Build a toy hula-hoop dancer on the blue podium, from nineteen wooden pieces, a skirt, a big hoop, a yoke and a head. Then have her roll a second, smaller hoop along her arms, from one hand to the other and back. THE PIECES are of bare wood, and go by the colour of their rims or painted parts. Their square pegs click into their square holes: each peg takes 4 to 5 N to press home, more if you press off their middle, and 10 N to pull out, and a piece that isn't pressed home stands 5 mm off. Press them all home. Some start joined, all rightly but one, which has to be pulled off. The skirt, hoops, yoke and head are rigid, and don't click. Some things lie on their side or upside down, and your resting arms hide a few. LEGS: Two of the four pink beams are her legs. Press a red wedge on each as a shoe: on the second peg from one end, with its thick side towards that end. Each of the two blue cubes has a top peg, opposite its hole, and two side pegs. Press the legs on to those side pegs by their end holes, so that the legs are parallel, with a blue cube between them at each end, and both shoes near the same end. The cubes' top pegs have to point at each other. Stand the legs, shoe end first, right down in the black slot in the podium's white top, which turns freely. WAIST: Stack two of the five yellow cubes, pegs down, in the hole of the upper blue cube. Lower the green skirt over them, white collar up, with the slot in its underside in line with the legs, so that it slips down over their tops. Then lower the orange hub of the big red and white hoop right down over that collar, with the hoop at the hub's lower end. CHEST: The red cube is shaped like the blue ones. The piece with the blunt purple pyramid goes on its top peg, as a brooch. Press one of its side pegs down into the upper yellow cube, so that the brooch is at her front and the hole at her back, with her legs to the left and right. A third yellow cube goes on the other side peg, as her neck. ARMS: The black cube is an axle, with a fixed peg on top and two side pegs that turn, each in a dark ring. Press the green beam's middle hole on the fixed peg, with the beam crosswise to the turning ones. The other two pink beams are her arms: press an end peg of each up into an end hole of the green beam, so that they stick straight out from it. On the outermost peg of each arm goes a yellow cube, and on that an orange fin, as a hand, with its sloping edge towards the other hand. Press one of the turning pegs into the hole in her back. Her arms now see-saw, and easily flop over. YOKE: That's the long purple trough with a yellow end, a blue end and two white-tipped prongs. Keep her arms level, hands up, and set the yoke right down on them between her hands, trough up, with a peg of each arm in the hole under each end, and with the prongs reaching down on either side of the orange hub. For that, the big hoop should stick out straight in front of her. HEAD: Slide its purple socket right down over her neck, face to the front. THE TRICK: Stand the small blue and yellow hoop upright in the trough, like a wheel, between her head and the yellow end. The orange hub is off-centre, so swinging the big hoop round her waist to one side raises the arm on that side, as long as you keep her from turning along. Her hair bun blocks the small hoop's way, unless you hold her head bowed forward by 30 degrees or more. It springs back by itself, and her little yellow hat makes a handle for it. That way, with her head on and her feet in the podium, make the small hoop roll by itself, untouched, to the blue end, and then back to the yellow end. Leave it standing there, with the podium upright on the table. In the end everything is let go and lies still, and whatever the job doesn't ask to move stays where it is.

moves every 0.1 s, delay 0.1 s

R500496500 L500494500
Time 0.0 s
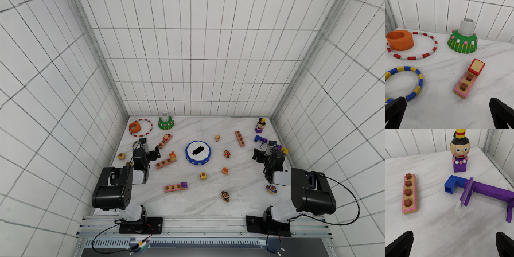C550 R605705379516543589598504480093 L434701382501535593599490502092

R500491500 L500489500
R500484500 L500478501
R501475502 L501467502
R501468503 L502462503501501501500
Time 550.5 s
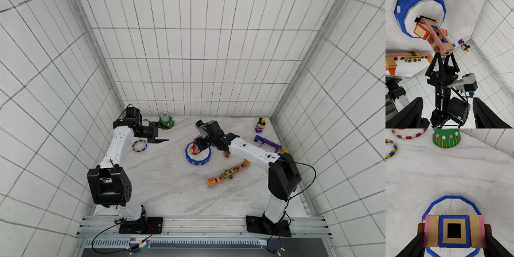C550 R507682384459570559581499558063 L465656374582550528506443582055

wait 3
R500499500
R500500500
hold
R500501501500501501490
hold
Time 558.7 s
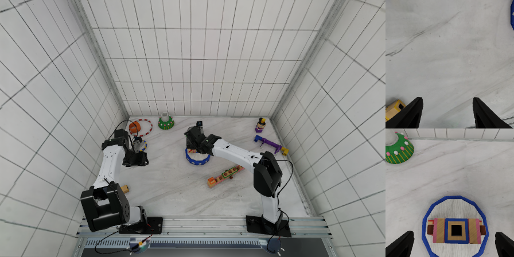C550 R506684383499570572600500502091 L431689347522595520597480489055

R503499500 L474516480495525520500
R503498500 L473515480494525519500
R503498500 L473515480493526518500
R503498500 L473515480492526517500
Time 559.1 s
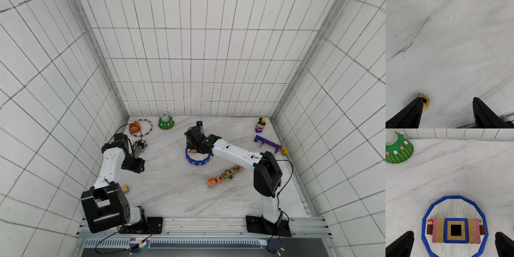C550 R506684383499570572600499502091 L425694341511599513594494467055

R503498500 L474514481492526517500
R503498500 L474514481491526516500
R503498500 L475514481490526516500
R503498500 L474513481489526515500
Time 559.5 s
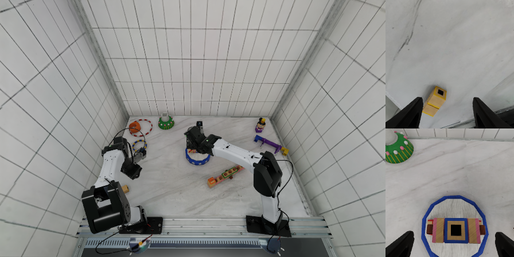C550 R506684383499570572600499502091 L418699336500600505584503446055

R503498500 L474513481488526514500
R502498500 L474513481487526513500
R502498499 L475513480486526512500
R501498499 L477515481486523510500
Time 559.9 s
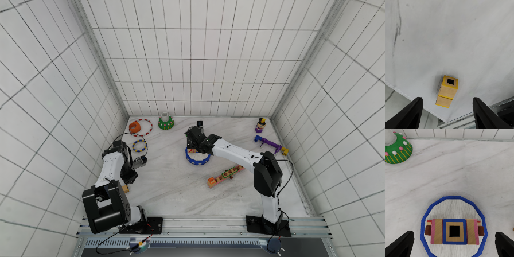C550 R506684384499570572600499502091 L412703331489599498568506427055

R501498499 L480516483487520509500
R501498499 L483514487489515507500
R501498499 L486512490491511505500
R501498499 L488511493493508504500
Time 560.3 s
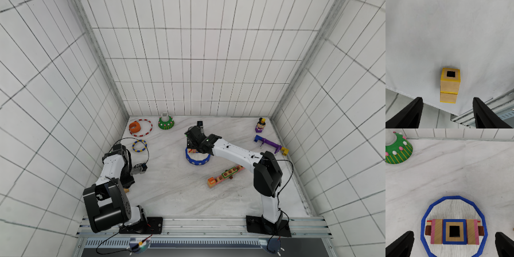C550 R506684384499570572600500502091 L407707327482598492554503416055

R501498499 L491511493493506503500
L492511492494505503500
L493509493494503503500
R500502499 L493509493495502503500
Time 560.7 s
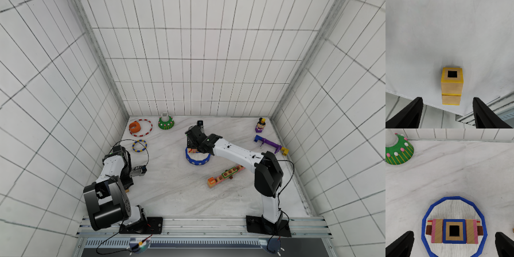C550 R506683384498570572600500502091 L405709327480598491549502413055

R500503499 L494510493495501502500
R500502499 L495509493495501502500
L496506493495501502500
L496504494495501502500
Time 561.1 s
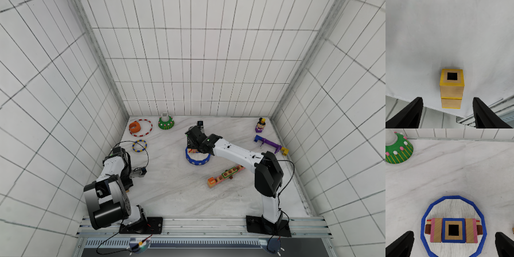C550 R507683383498570571600500502091 L404711326479597491548502412055

L497503494495501502500
L497503493495500501500
L498503493495500501500
L498503493495500501500
L498503493495500501500
L498503493495500501500
L498503493495500501500
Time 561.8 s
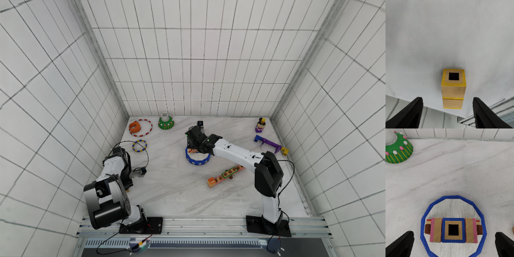C550 R507683383499570571600500503091 L404712326478597491548503412055

L498502493496500501500
L499501494497500501500
L500500495
L500500496
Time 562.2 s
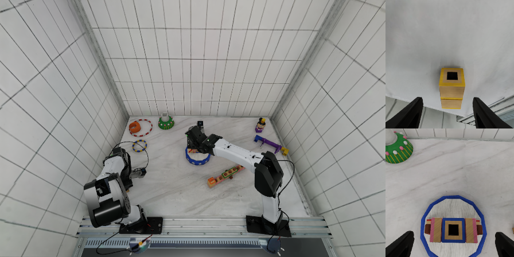C550 R507683383499570571600500503091 L403712326478597489548501412055

L500500497
L501500497
L501500497
L501500497
L501500497
L501500497
L501500497
L501500497
L501500498
hold
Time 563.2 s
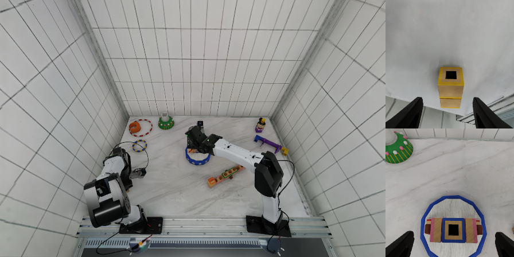C550 R507683383499570571600500503091 L403712325477597488548501412055

hold
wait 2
L499507499
L497513498
L497512499
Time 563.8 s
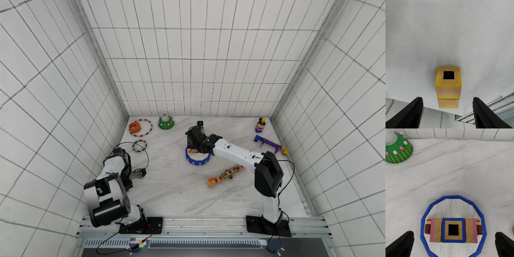C550 R507683383499570571600500503091 L404713324478597487548499412055

L495512501
L494510504
L494512504
L494509504
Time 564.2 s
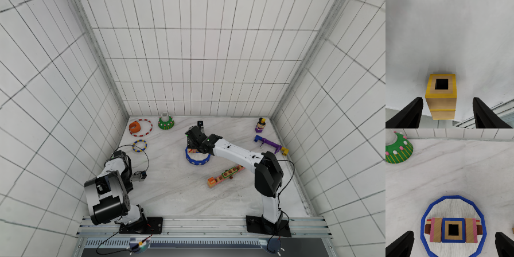C550 R507683383499570571600500503091 L403717322478597485548497412055

L494508505
L494508505
L494509504
L494509504
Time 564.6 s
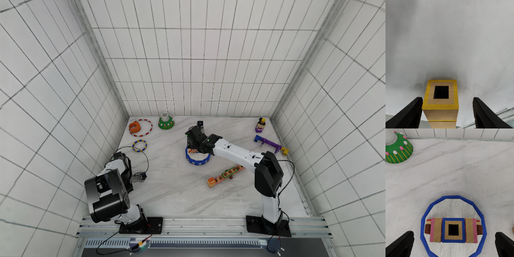C550 R507683383499570571600500503091 L403720322478597485548497412055

L495506504
L496503505
L496501505
L497500504
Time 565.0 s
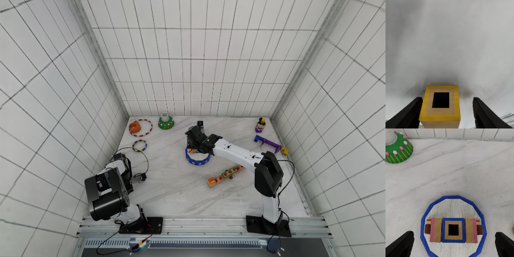C550 R507683383499570571600500503091 L402722322478597486548498412055

L497500504
L497500503
L497500503
L497500503
L497500503
L497500503
L498500503
L499500502
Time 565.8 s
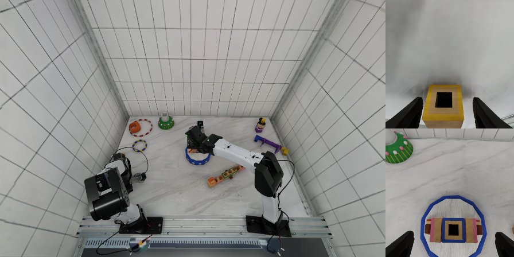C550 R507683383499570571600500503091 L402722323478597487548499412055

hold
hold
L500500501500500500460
L500500501500500500460
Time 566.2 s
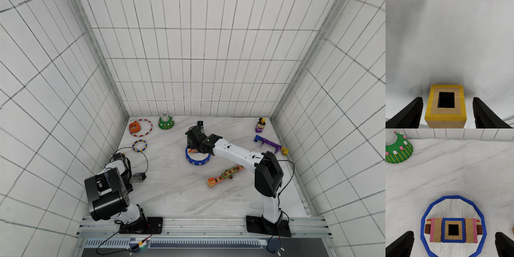C550 R507683383499570571600500503091 L401722323477597487548500412046

L500500501500500500464
L500500500500500500470
L500500501500500500470
L500500500500500500470
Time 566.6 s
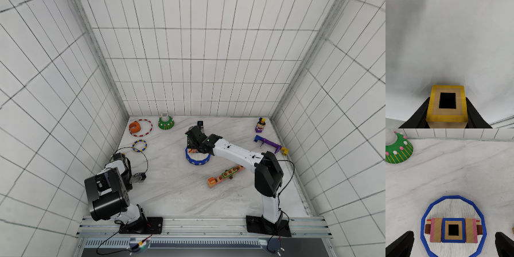C550 R507683383498570571600500503091 L401722323477597487548500412031

R502499501498497498500 L500493501
R504498501495494497500 L500486501
R506497501493489496500 L501476502
R508495501490486495500 L501466506
R508493501489484496500 L505462511504499504490
R506491499489482496500 L511463511505498505490
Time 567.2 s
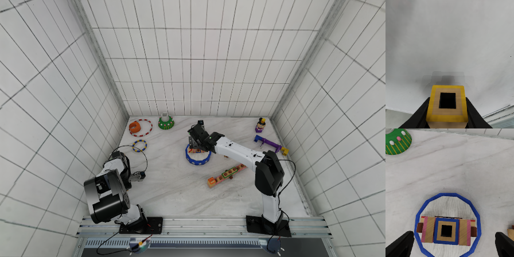C550 R509684385497574567599496510091 L401717324477597487548500412031

R505493496489481497500 L519470513507497507490
R506495494489480497500 L522473516510495508490
R505495493489479498500 L524476521513492510490
R505493494490478499500 L524477525516490510490
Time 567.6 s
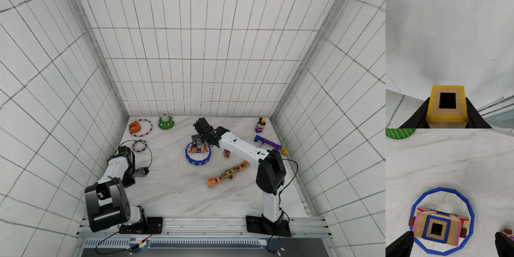C550 R512684386490581558597494525091 L407710328471596494546508411031

R505492494490478501500 L525476529519489510490
R505492493490477501500 L526475531522488510490
R505492493491477503500 L527474533524487509490
R504493492491476504500 L528473534526487507490
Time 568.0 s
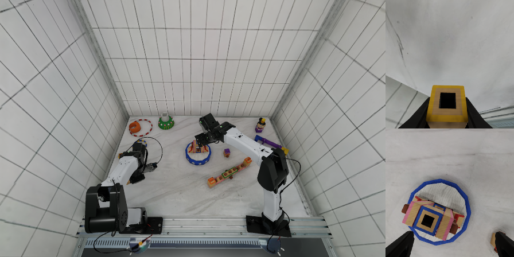C550 R516684387482586548591496542091 L417706335463593505547524415031

R501494492493481503500 L518477527522488505490
R500493492494481504500 L519477528523488503490
R500493492494480505500 L523476531525489502490
R500495492495483505500 L521476529523491502490
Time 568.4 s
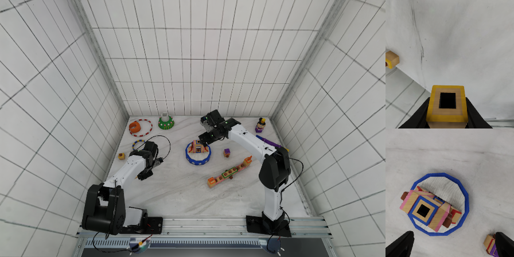C550 R518684387473588540583500556091 L425703340458589517551539423031

R503496494495482506500 L526476531524491500490
R502496493495480507500 L527475532526490499490
R501496493495482507500 L523478529523491499490
R502496493496481509500 L528477531525492498490
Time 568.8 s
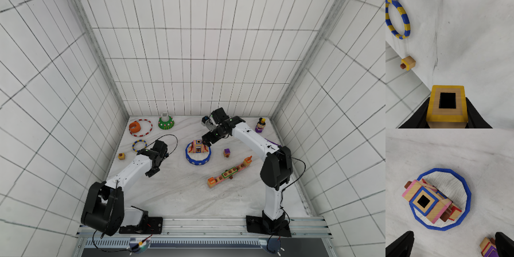C550 R521684387465588532575505566091 L434699346456584531553552433031

R501497493496480510500 L529475532526491496490
R499497492496482509500 L526476529523492496490
R501499491496481510500 L530474531525492494490
R501500491497479512500 L532473532527492493490
